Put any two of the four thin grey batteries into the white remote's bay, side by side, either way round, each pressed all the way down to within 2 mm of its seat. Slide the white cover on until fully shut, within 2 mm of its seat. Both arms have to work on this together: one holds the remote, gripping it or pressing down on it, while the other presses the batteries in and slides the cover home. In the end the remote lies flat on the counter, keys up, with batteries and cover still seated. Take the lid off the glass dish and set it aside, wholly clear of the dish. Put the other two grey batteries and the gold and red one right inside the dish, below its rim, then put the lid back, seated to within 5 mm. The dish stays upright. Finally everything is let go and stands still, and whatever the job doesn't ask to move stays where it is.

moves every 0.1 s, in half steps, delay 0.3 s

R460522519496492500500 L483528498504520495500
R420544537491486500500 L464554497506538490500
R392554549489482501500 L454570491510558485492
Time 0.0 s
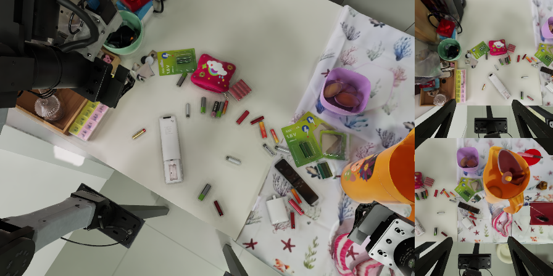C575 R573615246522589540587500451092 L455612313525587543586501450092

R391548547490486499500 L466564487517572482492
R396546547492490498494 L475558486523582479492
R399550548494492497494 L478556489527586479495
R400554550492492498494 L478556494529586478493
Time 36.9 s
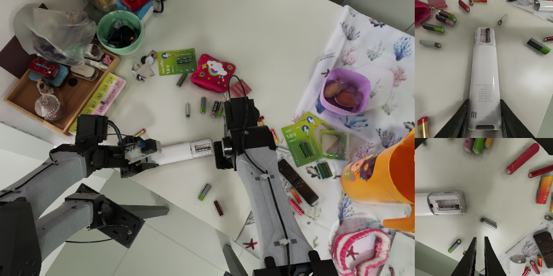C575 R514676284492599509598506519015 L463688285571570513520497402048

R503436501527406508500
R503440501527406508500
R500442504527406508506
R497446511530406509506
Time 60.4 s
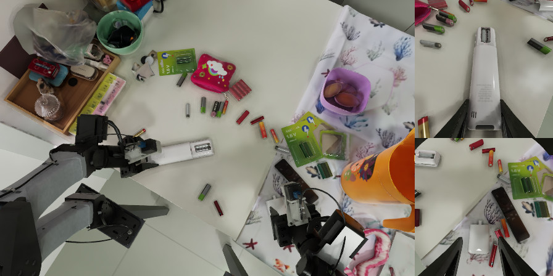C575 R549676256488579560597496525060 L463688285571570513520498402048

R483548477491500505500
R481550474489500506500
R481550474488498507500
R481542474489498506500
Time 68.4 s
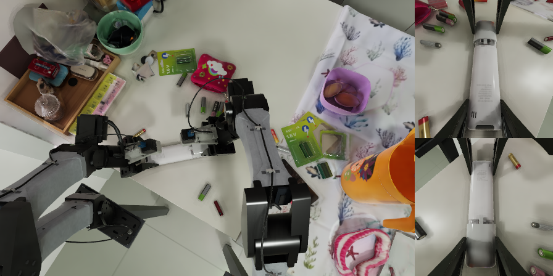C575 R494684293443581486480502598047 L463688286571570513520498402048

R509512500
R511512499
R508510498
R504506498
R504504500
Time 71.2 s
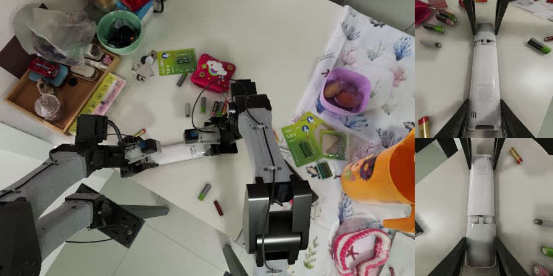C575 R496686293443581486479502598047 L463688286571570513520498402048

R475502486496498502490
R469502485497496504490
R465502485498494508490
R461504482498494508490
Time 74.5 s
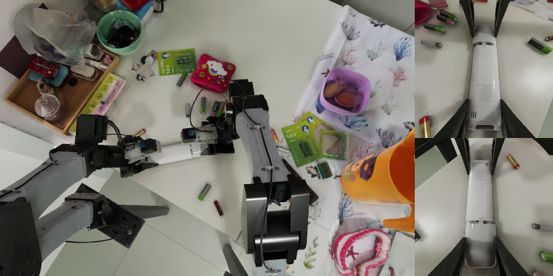C575 R494685293441579487480501598047 L463688286570570513520498402048

R525500496500500491490
R525500496500500491490
R525500496500500491490
R525500496499502489490
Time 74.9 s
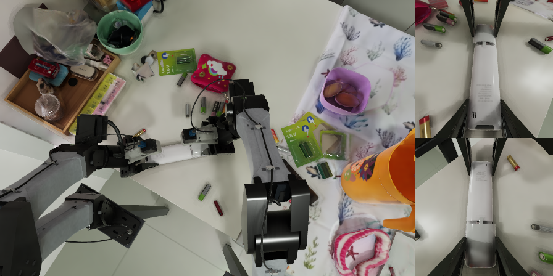C575 R494685293440579487479501598047 L463688286570570513520498402048

R523500497497502490490
R517498498498502492490
R512496501
R511498503
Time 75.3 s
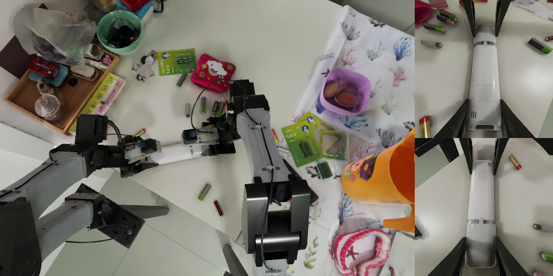C575 R495686293441580486478501598047 L463688286570570513520498402048

R509496504
R507496505
R507496505
R506496506
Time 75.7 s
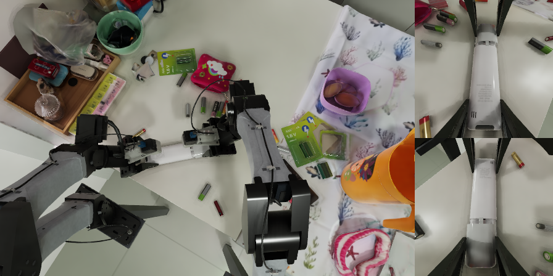C575 R495685292442580485478502597047 L463688286570570513520498402048

R506496506
R505496504
R503496505
R500496504
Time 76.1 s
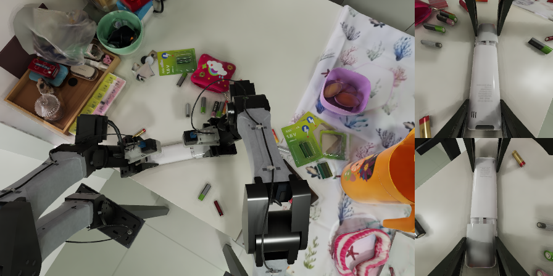C575 R495686292443580485478503598047 L463688286570570513520498402048

R497496504
R496496502
R496496502
R496496502
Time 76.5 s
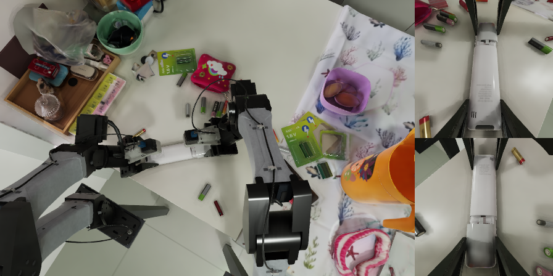C575 R496686292443581485479503598047 L463688286570570513520498402048

R496496502
R498496501
R499496503
R498496501
R498496501
R496498505
R493500508
R493498508
R491498505
R491502500
R491502500
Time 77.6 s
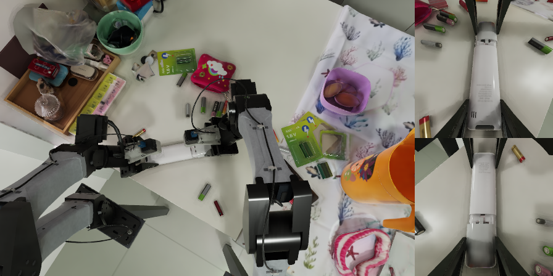C575 R497685293445582486479503598047 L463688286570570513520498402048

R489502501
R489502501
R489500501
R490502499
R492504498
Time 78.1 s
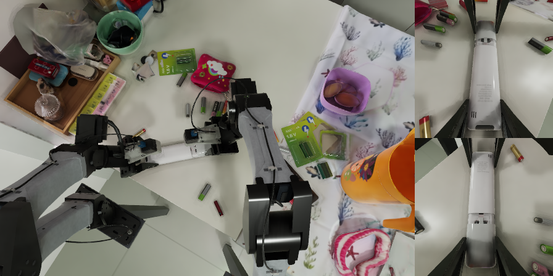C575 R497685293445582486479502598047 L463688286570570513520498402048

R494504497
R495504498
R496506497
R499506498
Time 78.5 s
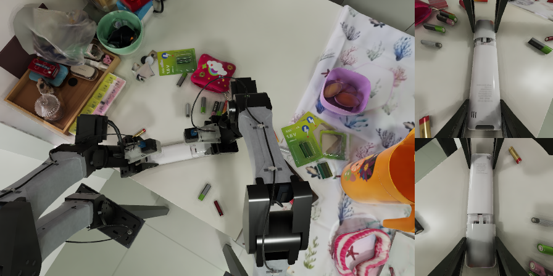C575 R496685294444582487479502598047 L463688286570570513520498402048

R501508497
R501506497
hold
hold
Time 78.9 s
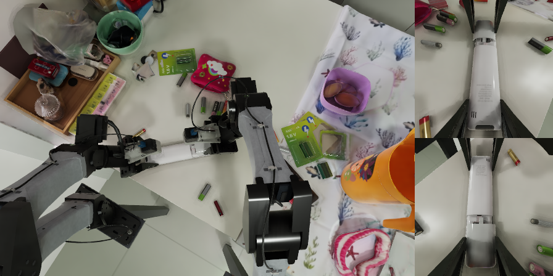C575 R496685294443581486479502598047 L463688286571570513520498402048

hold
R500504496
R498506492
R498506492
R500506491
R499506489
R500506491
R500506491
R500506491
R500506491
R499502494
R501502493
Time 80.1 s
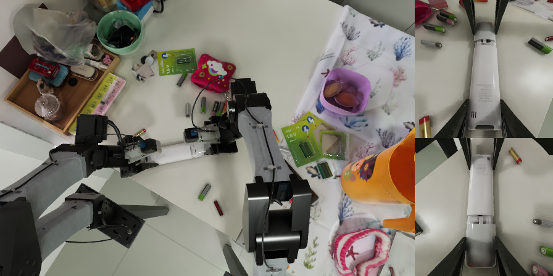C575 R496686293443581486479503598047 L463688286571570513520498402048

R502502495
R502502495
R502502495
R502502495
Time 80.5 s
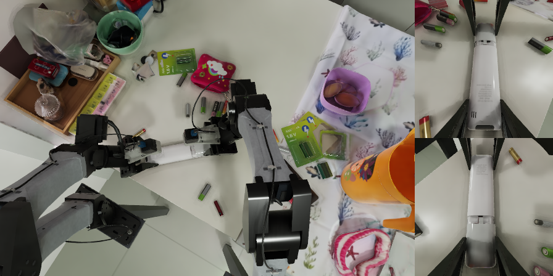C575 R496686293443581486480502598047 L463688286571570513520498402048

hold
hold
hold
R498502496
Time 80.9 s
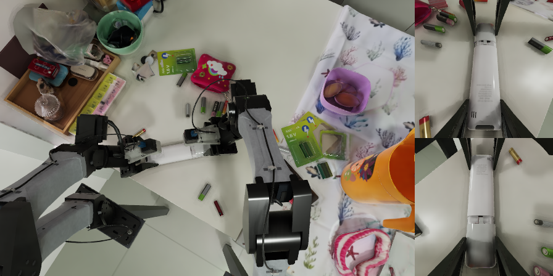C575 R496686293443581487480502598047 L463688286571570513520498402048

R495502496
R490502494
R487502493
R483502493
R477502492
R480502493
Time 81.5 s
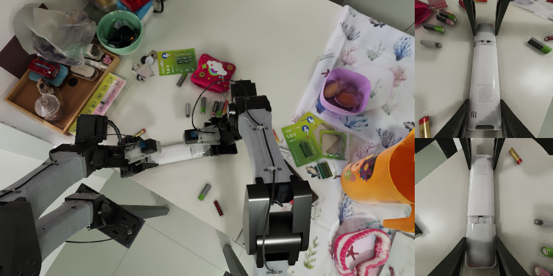C575 R496686293442581487480502598047 L463688286571570513520498402048

R485502494
R488502495
R488502495
R488502495
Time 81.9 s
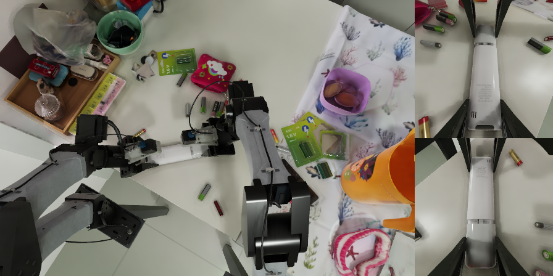C575 R494686293443581487480502598047 L463688286571570513520498402048

R490502494
R491502496
R491502496
R491502496
R491502496
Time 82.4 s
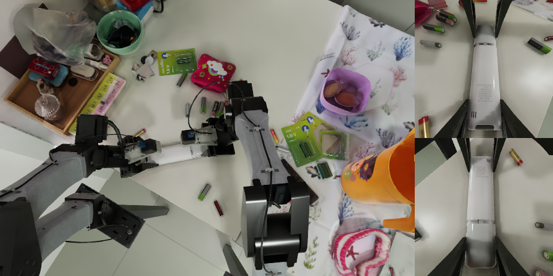C575 R494686292443581487481502598047 L463688286571570513520498402048

R491502496
R491502496
R491502496
R491502496
R491502496
R491502496
R490502494
R486502491499496503490
R482502492498496505490
R476502490499494507490
R474502489498494508490
R468502488497494511490
R464502488496494514490
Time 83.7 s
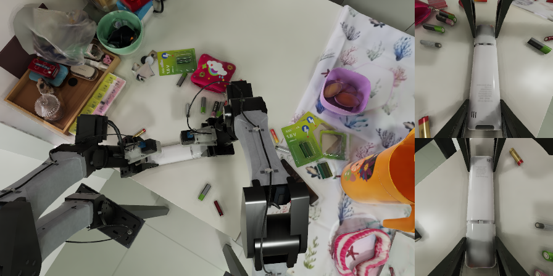C575 R494686292444582488481502598047 L463688286571570513520498402048

R461504487495492516490
R461504487495492516490
R461502487497492515490
R461504487497492515490
R464504488494492515490
R463504486494492515490
R462504489497492515490
R462504489497492515490
R464502488496492514490
R464504488494492515490
R464504488497492515490
R462502489497492515490
R464504488496492514490
R464504488496492514490
R458502486495492516490
R456502485494492519490
R457504484494492519490
R456502485496492518490
R456502485496492518490
R457502484494492519490
R457502484493492517490
R457502484496492518490
R456502485496492518490
R457502484494492519490
R457502484493492517490
R457502484494492519490
R456502485496492518490
R456502485496492518490
R457502484494492519490
R500500500500500500490
hold
hold
hold
hold
R500500500
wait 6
R494500497499498503490
R486500496498496505490
R480502493499496507490
R475502491499494510490
R467502490497494511490
R462502489496492514490
R455504488495492516490
R448504487494490519490
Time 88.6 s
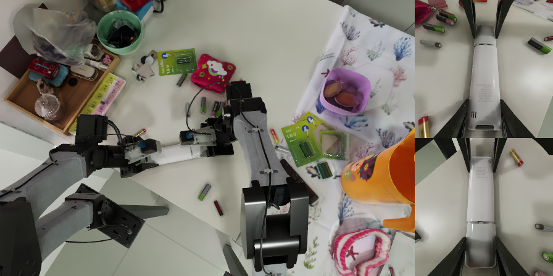C575 R494686292444582488480501598047 L463688286571570513520498402048

R441504484494490522490
R435504485494488523490
R437504484494488523490
R441506487494490523490
R456504490495492516490
R470502491497494511490
R479502495498496508490
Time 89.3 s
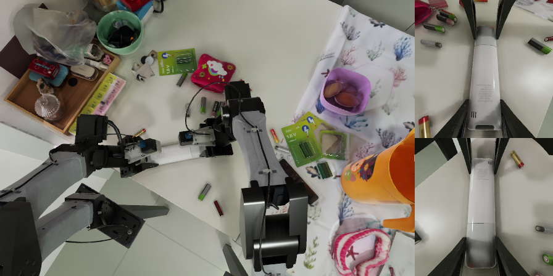C575 R493686292444582487479501598047 L463688286571570513520498402048

R487502498498498505490
R487502498
R487502498
R485502497
R485502497
R486502496
R486502496
R485502497
R487502498
R487502498
R486502496
R486502499
R485502497
R486502499
R487502498498498505514
R490500499498498505514
R493498499499498503512
R510490510502502499500
R529452507502506499500
R533416498502506499500
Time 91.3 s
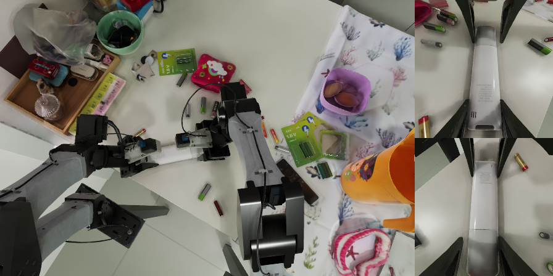C575 R490686290444582485476502597059 L463688286571570513521497402048

R561388487503506501500 L500480500
R584364487511506503500 L494458510503498505490
R599354490518506508500 L495434528503488505490
R615364502526510506500 L506408540504482498490
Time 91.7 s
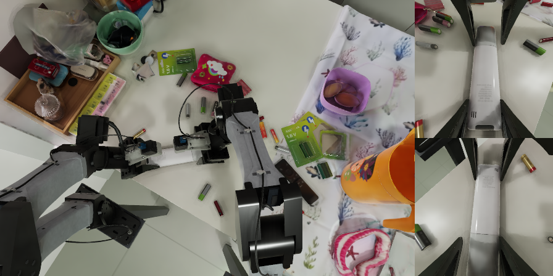C575 R492684285447582478476510597060 L465687282574567508517493402048

R593402511520532507507 L527408529488470482490
R565432519514552509507 L539418522475460470490
R544448517503568510510 L550426512459454463490
R534452516495580512507 L555424509451450456490
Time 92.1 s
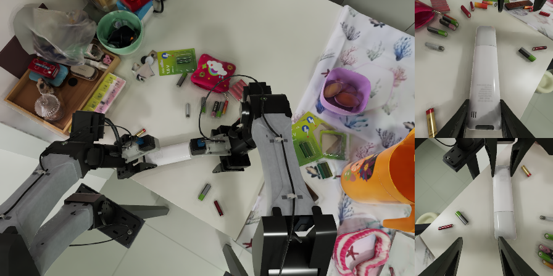C575 R505666280444581481481509598063 L463678285570570513527491404048

R532454517491586514511 L557422505444452451490
R531452515488590516508 L557424501437456450490
R531452515484590517509 L556430495431462448490
R531452515484590520505 L553430494430464449490
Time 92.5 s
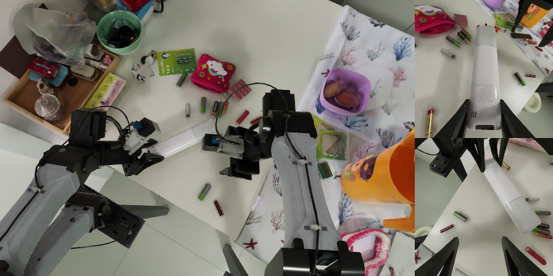C575 R508664281440580501512508599076 L470670288576562519546468417048

R532454517481586528500 L553430492426470451490
R534454516481584537500 L552434488422476453490
R534456516483582544500 L552434488421482454490
R533454514482580546500 L551434489419484455490
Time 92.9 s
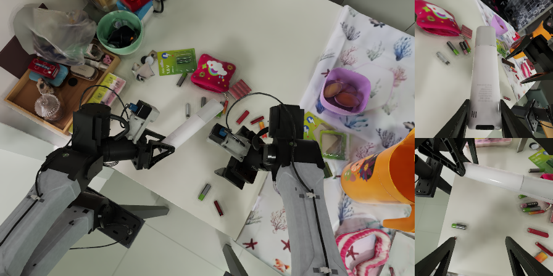C575 R508662281440577520548516586085 L478661289585549519550435443048

R532450512481580549500 L548436488417490461490
R532450512481578549500 L547436486415496464490
R533452511480574552500 L549434490415500464490
R533454511478570555500 L551422493421500463490
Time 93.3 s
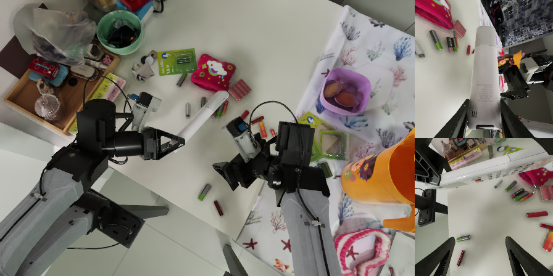C575 R510661283437569535570530565085 L484654290592537515540412473048

R535456511479566562500 L535436493443502474490
R535456511479562566500 L519456490463504486490
R535454511478558569500 L510468493485504492490
R534454509479554570500 L509468495499506494490
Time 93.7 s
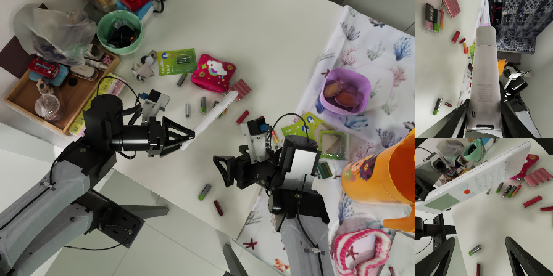C575 R511658284437557553577554533085 L492647289597524505523404516048

R534454509480552572500 L508468498506506494490
R536456508478552573500 L508468498510506493490
R538460507473544576500 L505474497509506495490
R538460507472536579500 L503484496507504496490
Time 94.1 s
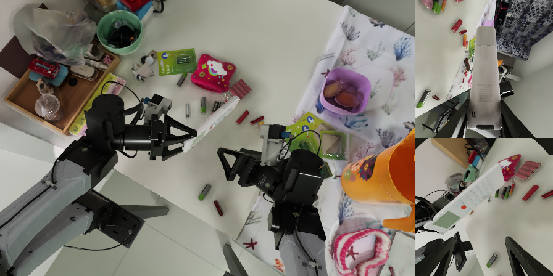C575 R513656285437544564564576512085 L492646289597523504521406527048

R539460509476530581500 L502490499506502499490
R536468508472526583500 L502494499
R533482507466524584500 L500494500
R533486510466522584500
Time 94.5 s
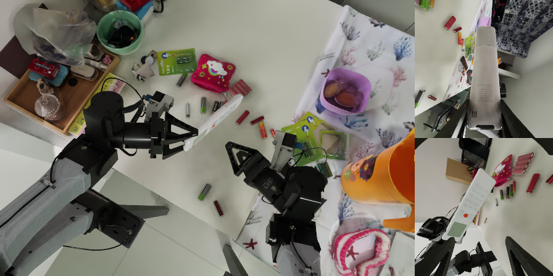C575 R515650286437524574530595495085 L493643289598521502520405525048

R514486531473518564500
R496490548476514545500
R501486545486514524500
R517470541501514511500
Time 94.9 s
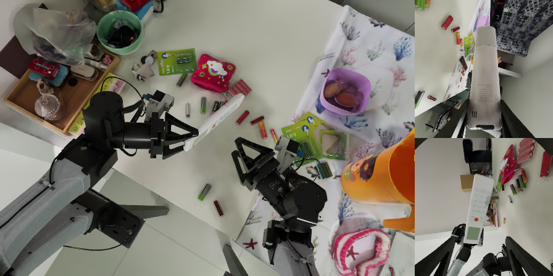C575 R515648286436510577496599485085 L493642288598521502520405523048

R534458538511516503500
R533460537513514500500
R532458535514514497500
R531460533514512497500
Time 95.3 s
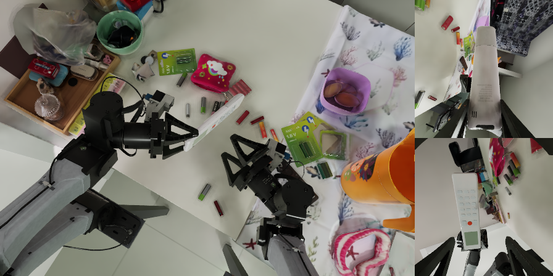C575 R511652287436511576481594471085 L493643288598521502520405522048

R528466526512510498500
R520478516508506498500
R516490509504506498500
R511496503
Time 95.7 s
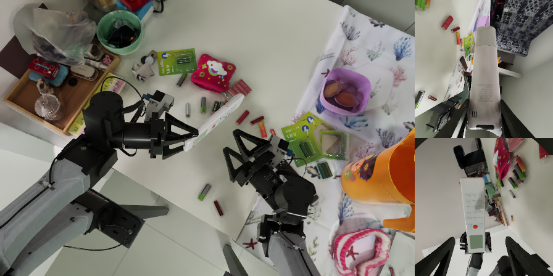C575 R512648291438508578481595475085 L493643288598521502520405522048

R505498502
hold
hold
hold
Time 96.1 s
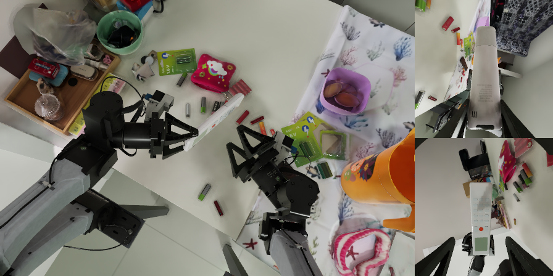C575 R514647292440507580481595477085 L493643288598521502520405522048

hold
hold
hold
hold
R481498515502500499491
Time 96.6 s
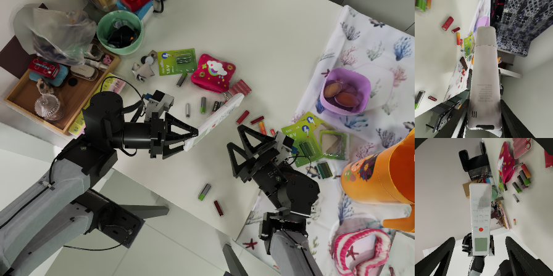C575 R514647292440507580481595477085 L493643288598521502520405522048

R463498532502500499491
R450500545500502500486
R438514549498502501490
R452520542495502503495
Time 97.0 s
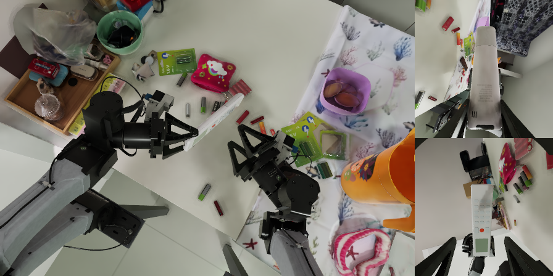C575 R514646293441506580481596478079 L493643288598521502520405522048

R466522534494504501500
R482516521
R485516510
R488518504495500503500
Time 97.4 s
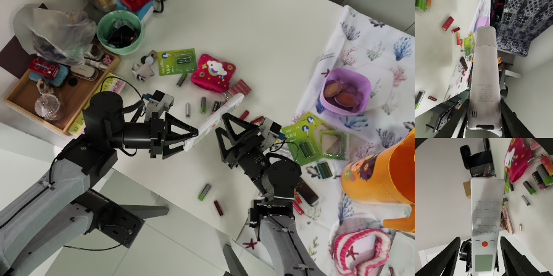C575 R506645301441506581482596480067 L493643288598521502520405522048

R488518502495498503500
R488518502495498503500
R485516501495496503500
R487512500
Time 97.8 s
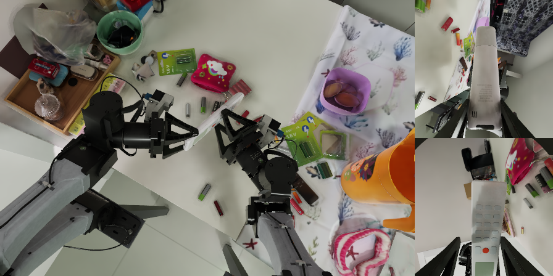C575 R506645302442506582482596481067 L493642289598521503520404522048

R491504500
R496502500
hold
hold
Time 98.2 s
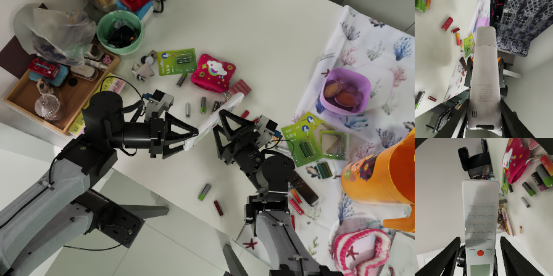C575 R505647302442507581481596478067 L493642289598521503520404522048

hold
hold
hold
R496500502
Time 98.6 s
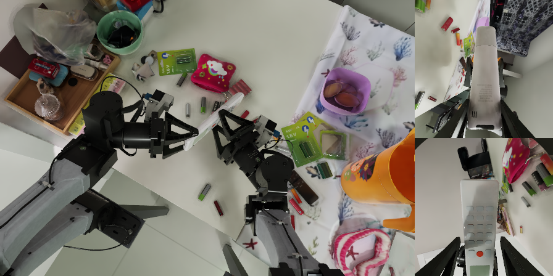C575 R505647303441507581481596478067 L493642289598521503520404522048

R495500503
R495500503500500500460
R498500501500500500460
R501502502500502500460
R501502502500502500460
R501502502499502498460
hold
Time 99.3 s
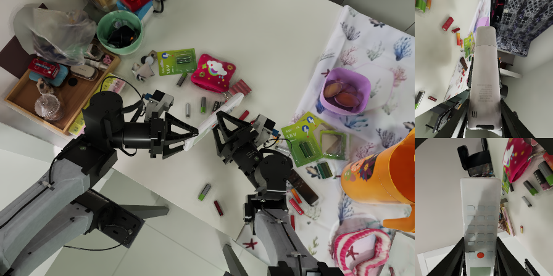C575 R504647303441507580481596478048 L493642289598521503520405522048

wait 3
L500500500499502498525
L500500500499502498525
L501502497499502498521
R504492498 L500508500
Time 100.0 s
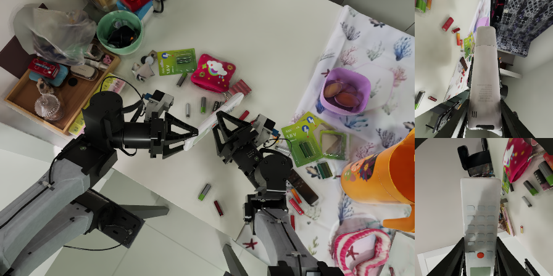C575 R504647303441507580481596478048 L493642289598521503520405522051

R501492497 L499508503
R501492497 L499510503
R501492497 L498508501
R501492497 L498506501
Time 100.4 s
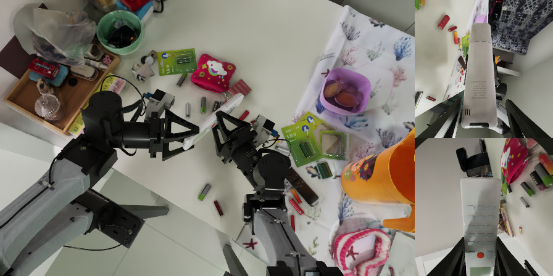C575 R504648303442508581481596477048 L493641288598519501519404521072

R501492497 L474506523
R501494497 L450506547
R489504492480502497490 L427498558514496509500
R477514487459506491490 L420474554538496511500
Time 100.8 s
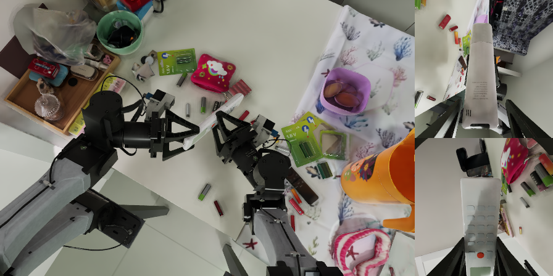C575 R504648303442508581482596477048 L493643289598520501520405524072

R466508487449510485490 L410466548569494522500
R464486497457512480490 L402470546584492534500
R470484503461512473490 L393480546589494547491
R474496503460512467490 L387484547590494558491
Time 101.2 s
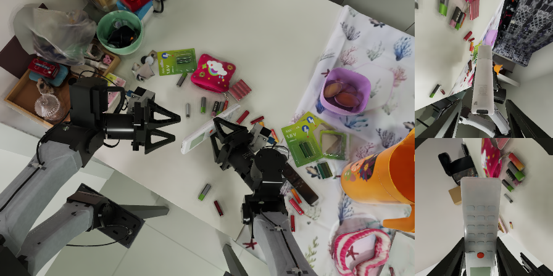C575 R501655300443528577484588456048 L480647296595529507525410535072

R474502503459510461490 L382488550587500569476
R474504503459508458490 L375494547576504577480
R476512506461506453490 L372498544565512583483
R478530505459502449490 L366504543553518585492
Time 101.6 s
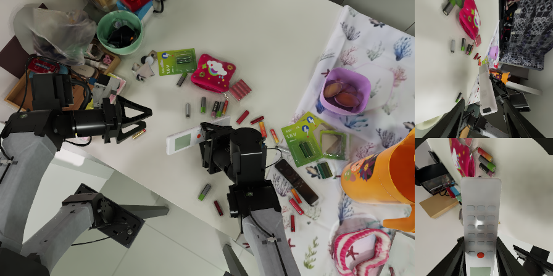C575 R495657296451559563494571429048 L463645301587543525542410513059

R479536502460500447490 L363508540541524589500
R479534502461498444490 L360508539533530591500
R480534502464494442490 L360508535521538589500
R481534503468490440490 L358508531510542586500
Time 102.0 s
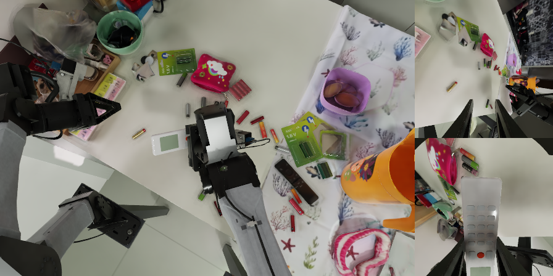C575 R489658294470587540512545411048 L441645309565566539574434489037

R485538501469486439490 L354508529502548583500
R487540500469484437490 L353508527496550582500
R490556503477486449490 L352506525487558573500
R494574506487490459490 L354504520476562565500
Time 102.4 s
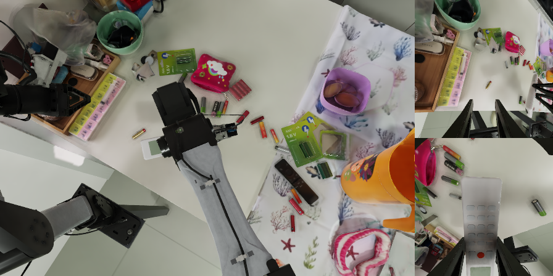C575 R483661291495599516528517405048 L421647315541585533590468471037

R504590500492494473490 L357508521472566558500
R513598495494498481490 L362512518469568556500
R516576491494500485490 L398546509479550541500
R521558480489500483490 L432578500489532526500
